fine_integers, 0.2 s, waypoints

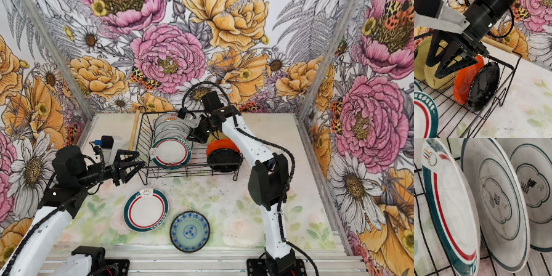R 446 -1 198, 25 63 -74, 95 -30 6, 35. L 263 150 298, 50 -85 -16, -83 -53 19, 50. Camera -128 -66 882, 63 0 -77, 0 -100 0
44637,-129,19770,-21001,-15707,-8614,3454,26263,15014,29780,17800,-7929,13523,4954

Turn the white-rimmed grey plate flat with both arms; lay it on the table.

45641,1869,15770,-21403,-15531,-8504,3558,26217,15024,30155,17685,-8030,13696,5014
